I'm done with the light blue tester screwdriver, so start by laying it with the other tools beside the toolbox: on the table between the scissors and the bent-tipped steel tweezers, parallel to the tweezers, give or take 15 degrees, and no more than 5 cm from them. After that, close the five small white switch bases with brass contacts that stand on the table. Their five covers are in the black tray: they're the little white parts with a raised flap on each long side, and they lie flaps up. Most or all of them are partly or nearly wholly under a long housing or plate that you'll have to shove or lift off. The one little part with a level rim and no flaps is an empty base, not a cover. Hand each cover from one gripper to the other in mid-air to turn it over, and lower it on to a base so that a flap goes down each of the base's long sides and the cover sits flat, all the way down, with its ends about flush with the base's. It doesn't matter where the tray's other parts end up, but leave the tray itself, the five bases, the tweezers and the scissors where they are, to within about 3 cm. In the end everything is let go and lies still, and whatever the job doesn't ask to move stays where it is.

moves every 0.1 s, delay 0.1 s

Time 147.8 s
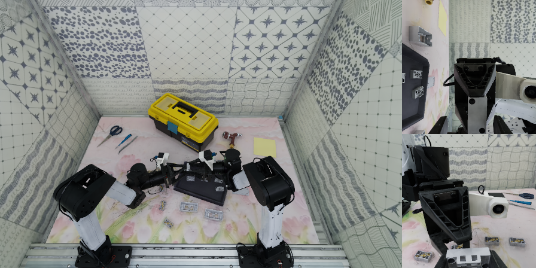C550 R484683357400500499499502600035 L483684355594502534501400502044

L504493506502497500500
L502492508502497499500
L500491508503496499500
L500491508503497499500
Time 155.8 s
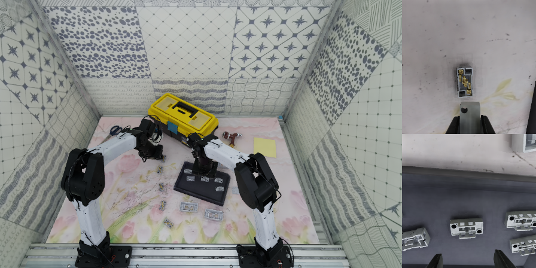C550 R503708359500600499597500477048 L447706384526594520595479476020

hold
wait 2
R499509505 L500502506
R499516508 L501505510501499500490
R499520510 L501506512
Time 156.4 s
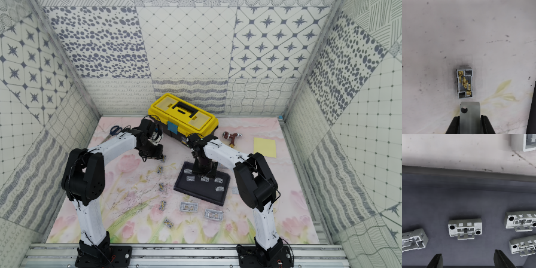C550 R503710359501600498597498477048 L448707386526594521595479476020

R499515510 L499505508
R500510508 L499505508
R501507506 L499505508501499499490
R502507504 L499506509
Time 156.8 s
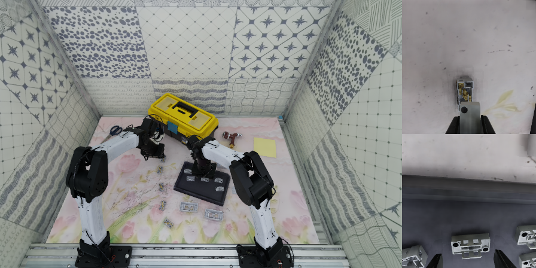C550 R502713360501600498597499477048 L449708388527594521595479476020

R503508502 L499506507
R505510499 L499505506
R506513498 L498504504
R507513497 L497503502
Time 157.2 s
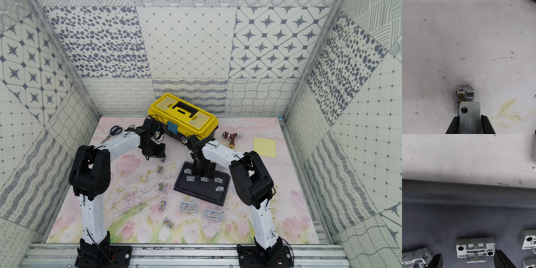C550 R501714361500600499597500477048 L449711390527594521595479476020

R506510499 L497504501
R505508500 L497505501
R505507500 L497506500
R505506499 L496506499
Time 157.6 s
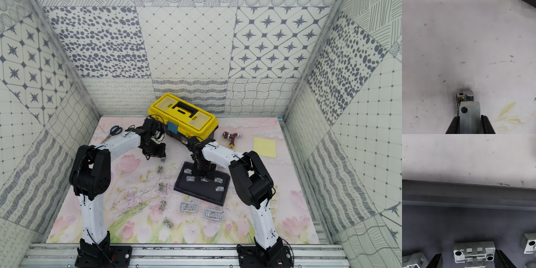C550 R502715361500600499597500477048 L449711391527594522595479476020

R505506499 L496505498
R505505499 L496504497
R505504499 L496504497
R503502501 L496504497
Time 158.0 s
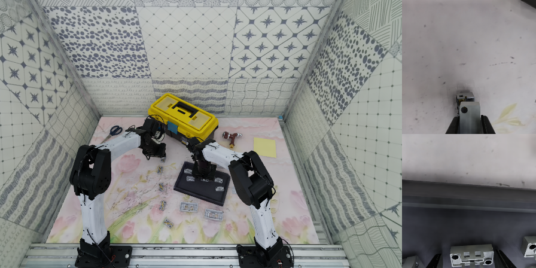C550 R502716360500600499597499478048 L450711391527594523595479476020

L496504497
L497504497
L498503497
L500502498
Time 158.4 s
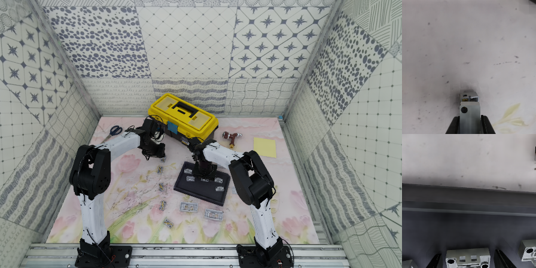C550 R503717360500600499597499478048 L449712391527594522595479477020

L500501498
hold
hold
hold
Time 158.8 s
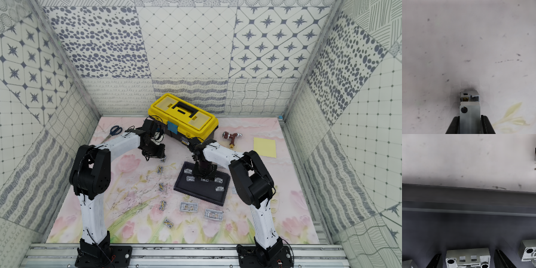C550 R503717360500600499597499478048 L448712390526594522595479477020

hold
R499499500499499500481 L502500500
R499499500499499500481 L504501499
R499499500499500500490 L503502499
R499498500500500500494 L503503499
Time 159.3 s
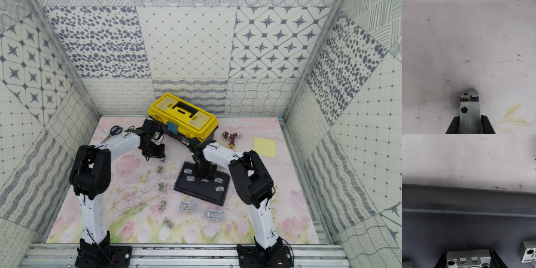C550 R503717360501600498598499478035 L448712390527594522595479477020

R499498500500500500494 L503503500
R499498500500500501494 L503503501
R499498500500500501504 L504503501
L505504501
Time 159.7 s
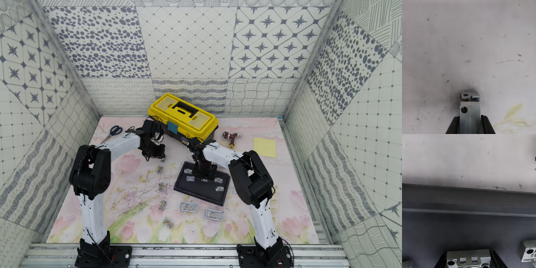C550 R503717360501600498598499478035 L448713390527594522595479477020

L505505501
L504505501
L503504503503499504490
L501503505506499507490
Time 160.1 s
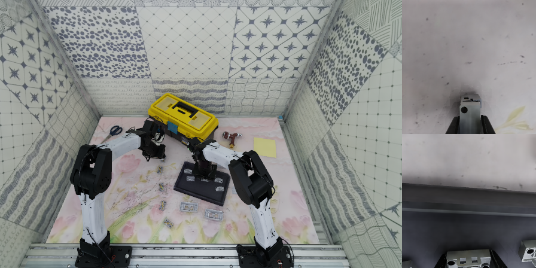C550 R503717360501600498598499478035 L449714391527594522595478477020

L502504503508499510490
L501504502510499513490
L502506501511498514490
L501507500511498515490
